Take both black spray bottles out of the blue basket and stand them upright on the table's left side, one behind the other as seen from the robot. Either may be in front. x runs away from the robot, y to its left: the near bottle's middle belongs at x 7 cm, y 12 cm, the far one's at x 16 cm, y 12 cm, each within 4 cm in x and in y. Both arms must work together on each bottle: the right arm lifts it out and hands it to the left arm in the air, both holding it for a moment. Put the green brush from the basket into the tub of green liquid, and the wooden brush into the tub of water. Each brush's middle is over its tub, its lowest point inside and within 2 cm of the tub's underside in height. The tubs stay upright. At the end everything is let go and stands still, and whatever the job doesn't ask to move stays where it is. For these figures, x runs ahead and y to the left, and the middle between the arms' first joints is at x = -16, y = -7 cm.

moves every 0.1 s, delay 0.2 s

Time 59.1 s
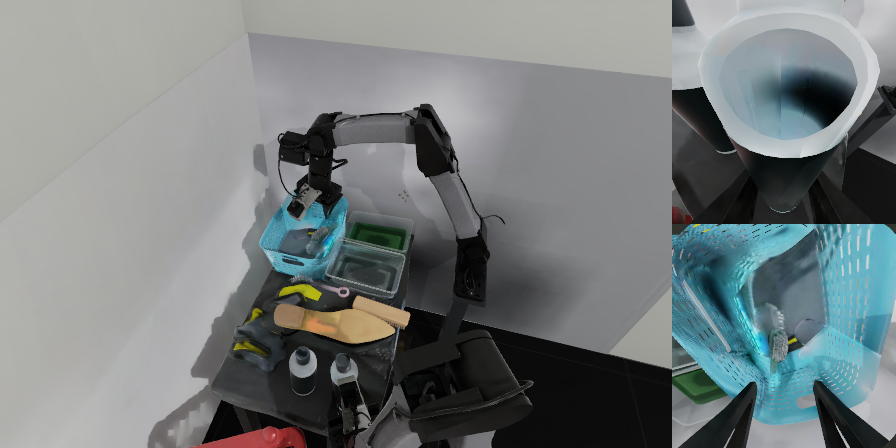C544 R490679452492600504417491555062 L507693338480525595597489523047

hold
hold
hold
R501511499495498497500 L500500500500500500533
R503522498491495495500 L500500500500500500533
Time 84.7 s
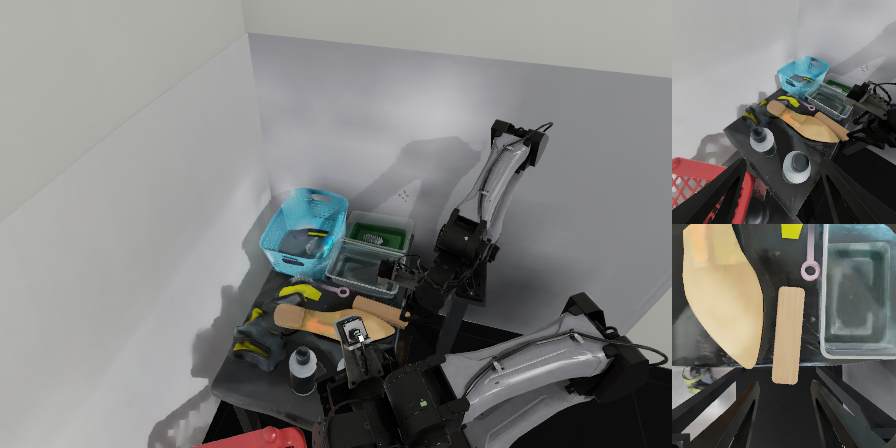C544 R541690382460591513530499595057 L504649332465545582592499540079

R498510500
R498510500
R498510499
R498511500
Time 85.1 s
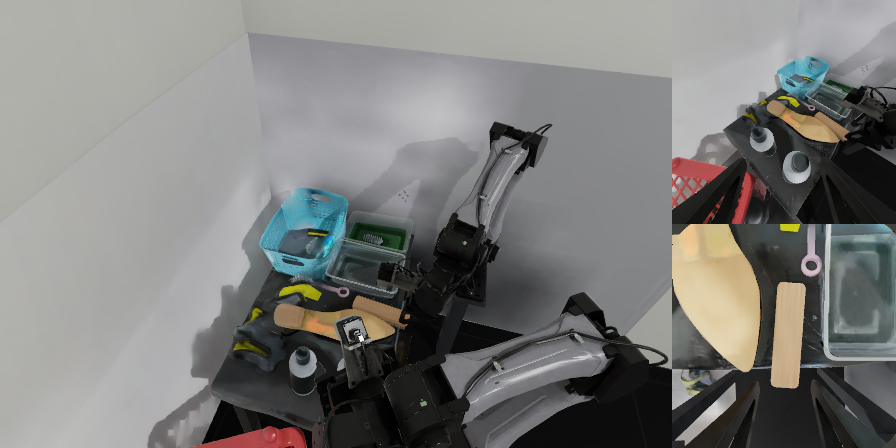C544 R541692382460591513531500595057 L504649332465545582592499540079

R498511500
R498511500
R498510500
R498511500
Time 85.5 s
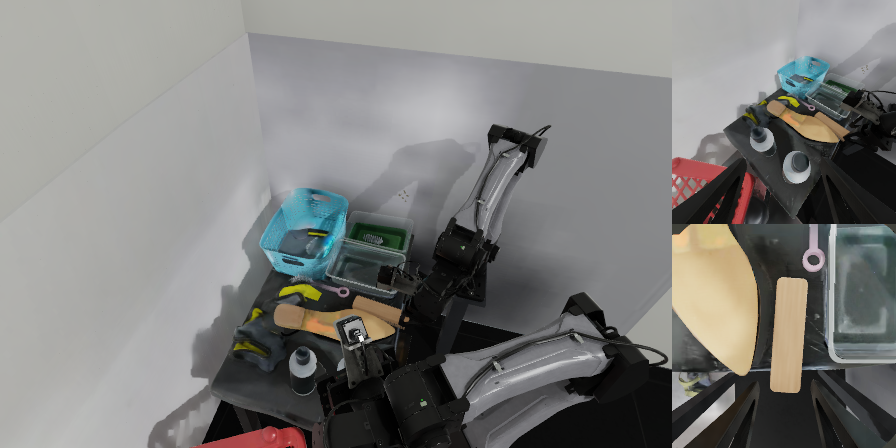C544 R541695382460591513531500595057 L504649332465545582592499540079

R498511500
R498511500
R498511501
R498511500
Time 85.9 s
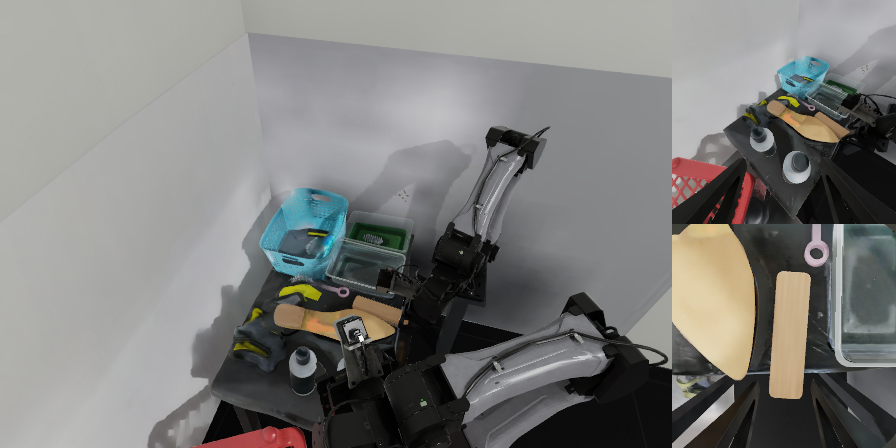C544 R541697382460591513531500595057 L504649332465545582592499540079

R498510501
R498510500
R498511501
R498511501
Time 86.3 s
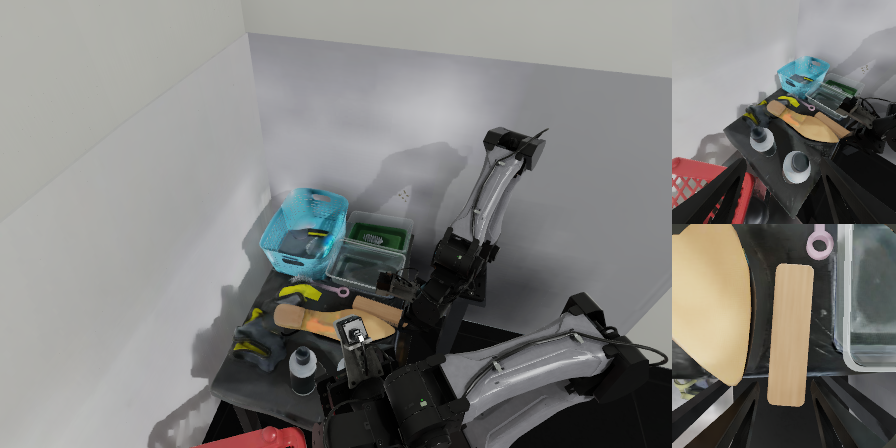C544 R541700382460591513531500595057 L504649332465545582592499540079

R499508501
R498505501
R498503501
R499503501
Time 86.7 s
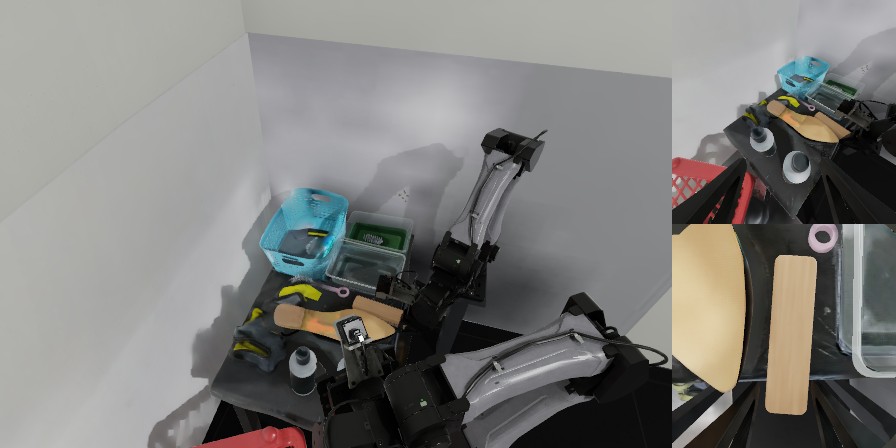C544 R541702381460591513531500595057 L504649332465545582592499540079

R499503502
R500503502
R500503502
R499503502
R499503502
R499503502
R499503502
R499503502
R500502502
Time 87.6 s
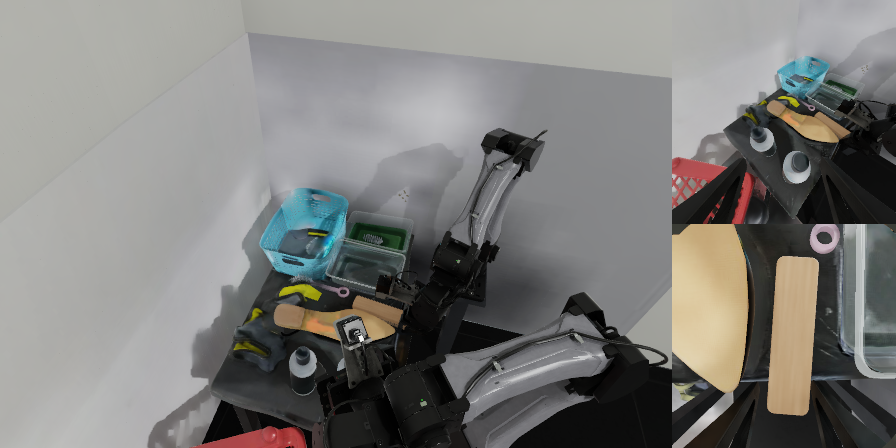C544 R541702381459590513531501595057 L504649332465545582592499540079

R499501501
hold
R500500500500500500460
R500500500500500500460
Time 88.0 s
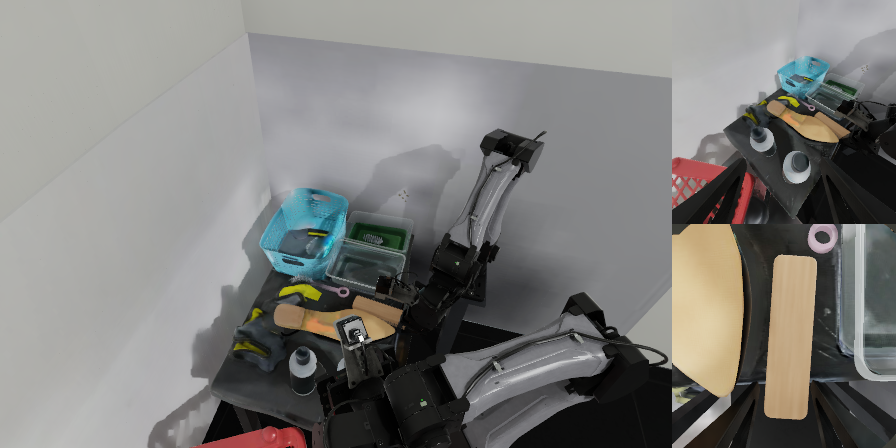C544 R541703382459590514531499595057 L504649332465545582592499540079

R500500500500500500461
R500500500501500500461
R500500500501500500461
hold
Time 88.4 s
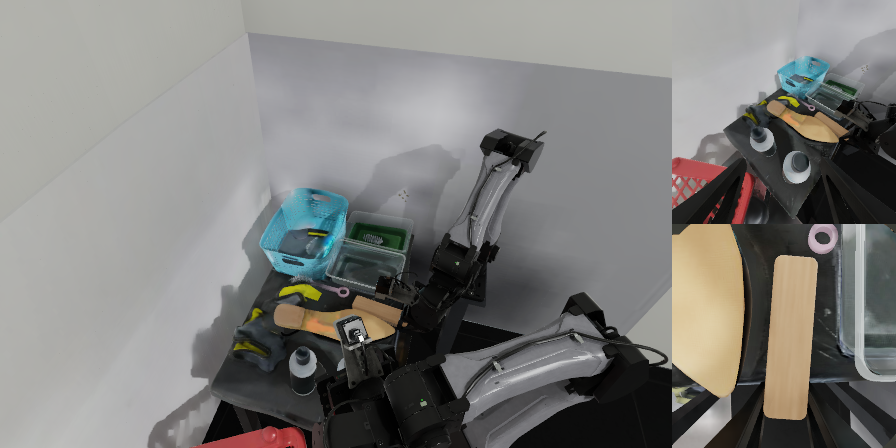C544 R541703382459590514531499595039 L504649332465545582592499540079

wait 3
R500495499
R499490499
R499481499
R499473499
R500464499
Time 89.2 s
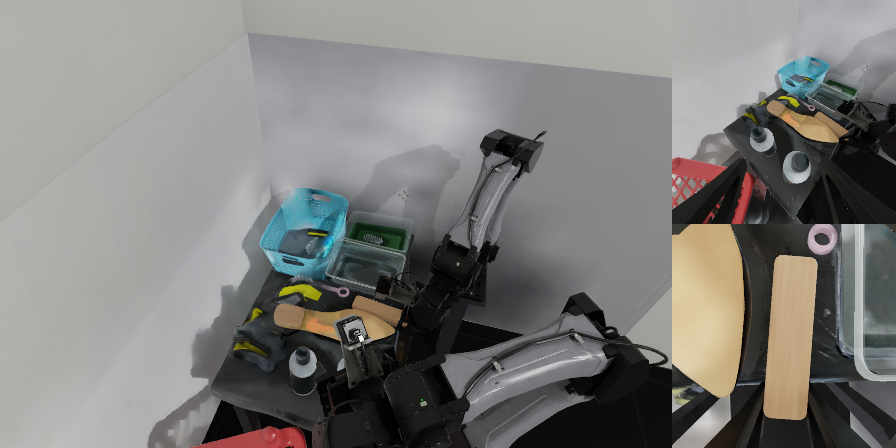C544 R541703382459590515531499595039 L504649332465545582592499540079

R501459500
R502451502
R503447505
R501449521500499496490
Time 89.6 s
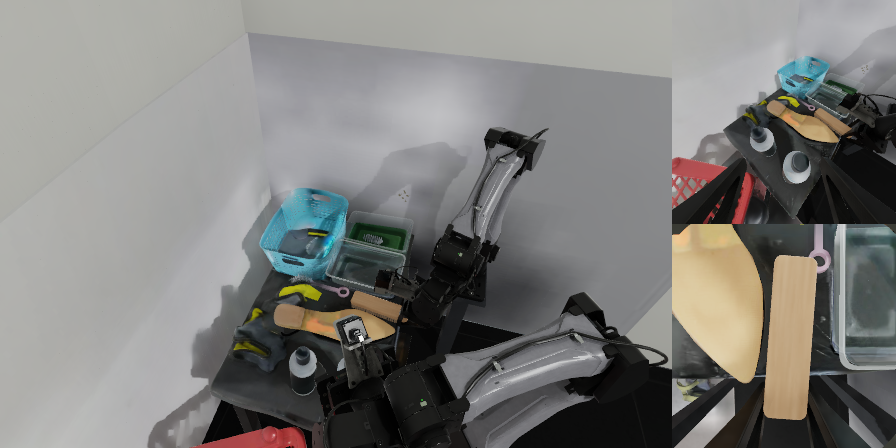C544 R539695380458590514531499595039 L504649332465545582592499540079

R500454538499498493490
R499467550499497490490
R500477550499494488490
R502485543498491487490
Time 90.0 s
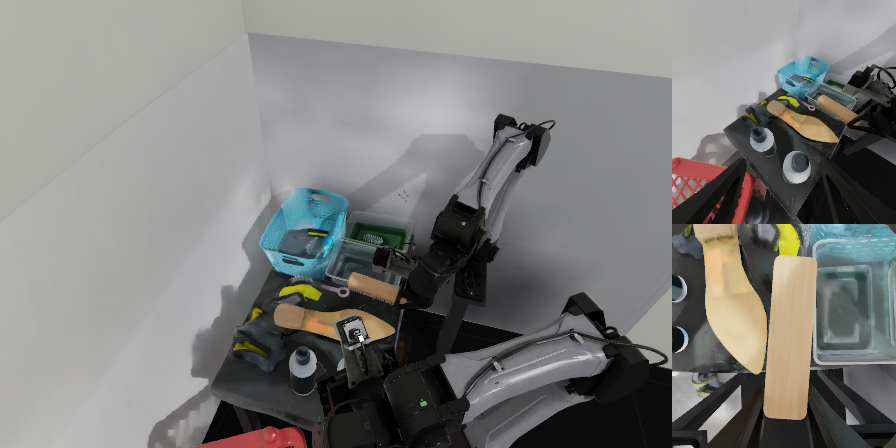C544 R537682383458590513533501594039 L504649332465545582592499540079

R504489526497490489490
R502488524495489490490
R499487524493489491490
R497485528493490492490
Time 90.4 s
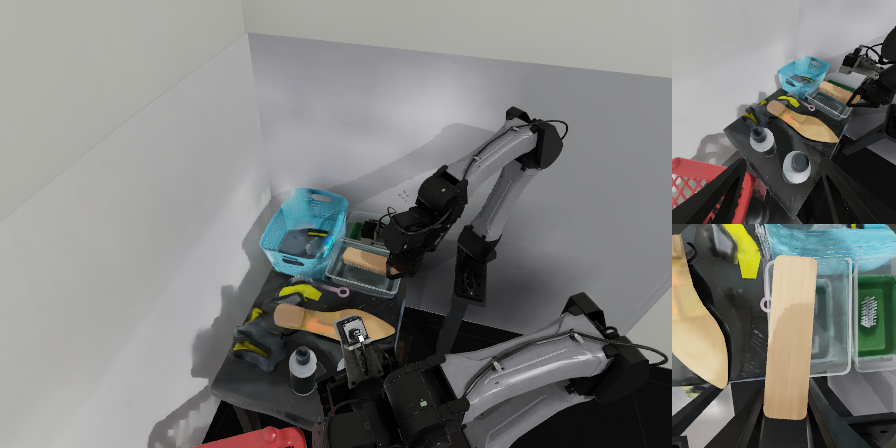C544 R535679401468593516536496593039 L504649332465545582592499540079

R499486518493490495490
R502495506493489497490
R502503500493491498490
R502507500494493499490
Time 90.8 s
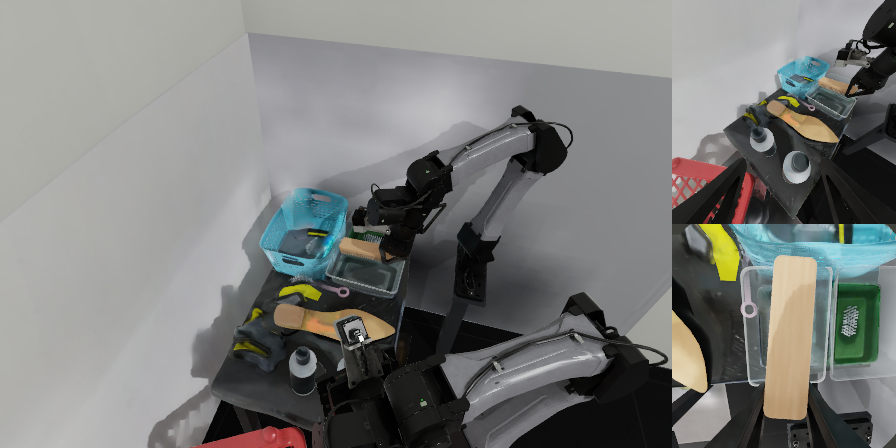C544 R533678411476596514533494594039 L504649332465545582592499540079

R503507499495495499490
R501507496494496500490
R498506494494496502490
R498508494494497502490
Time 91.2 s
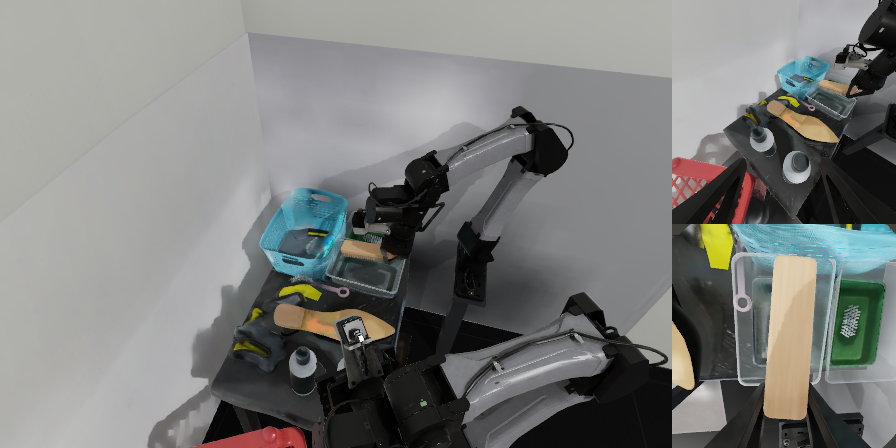C544 R534680413479597513528493596039 L504649332465545582592499540079

R498509494494497502490
R497508494494498502490
R497508494495498502490
R497506494495498502490
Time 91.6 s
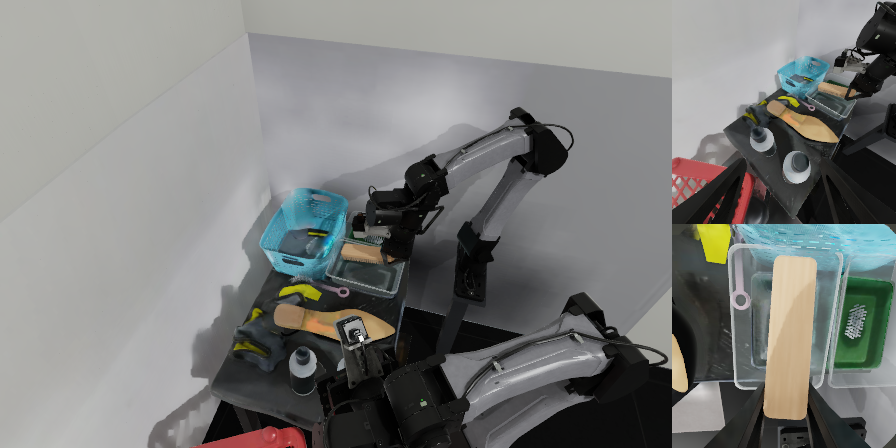C544 R534683413480597512527494596039 L504649332465545582592499540079

R497504494495498502490
R497502494495498502490
R498501494495498501490
R499501494495498501490
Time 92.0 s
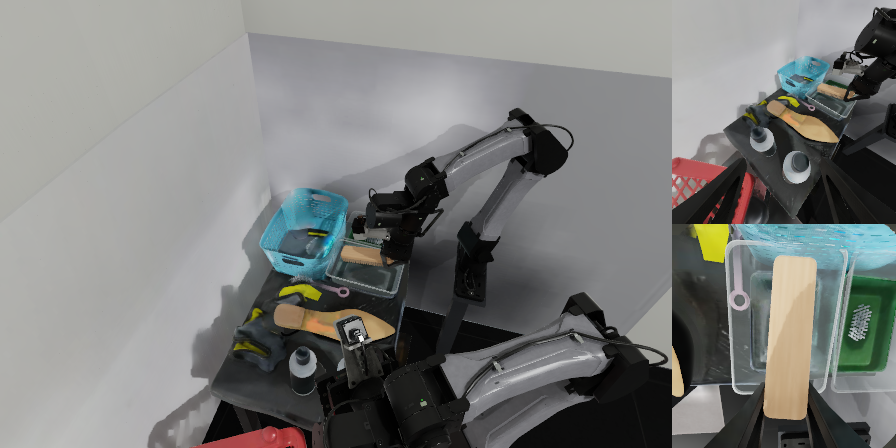C544 R534685413479597512527494596039 L504649332465545582592499540079

R499501494495498501490
R499501494495498501490
R499501494495498501490
R500501494495498501490
R500501494495498501490
R500500495495498501490
R499499496496498501490
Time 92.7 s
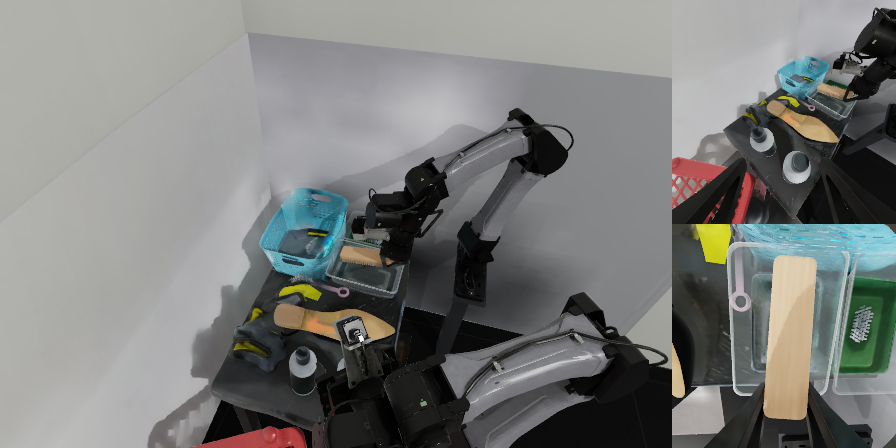C544 R534685413478597511526495596039 L504649332465545582592499540079

R499499496496499501490
R499499496496499501490
R499499496496499501490
R499499497496499501490
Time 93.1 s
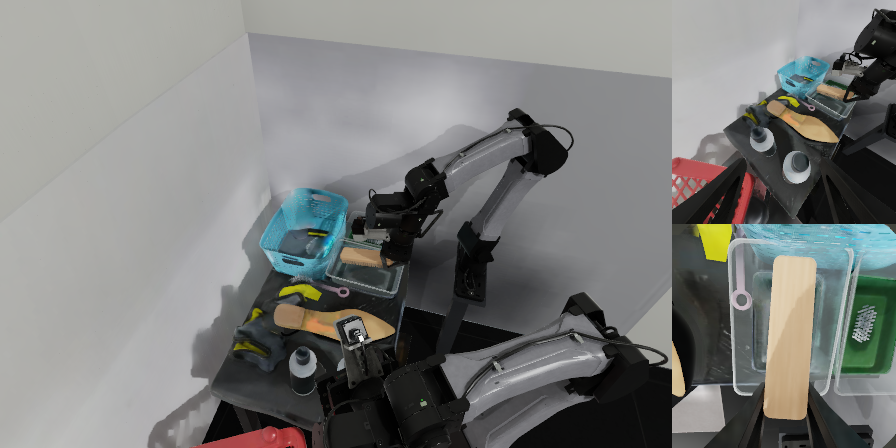C544 R534685413479597510526496596039 L504649332465545582592499540079

R499499497497499501490
R499498497497499501490
R499499497497499501490
R499499496497499501490
R499499496497499501490
R499499496497499501490
R499499496497499501490
R499499496496499501490
R499499497497499501490
R499499498
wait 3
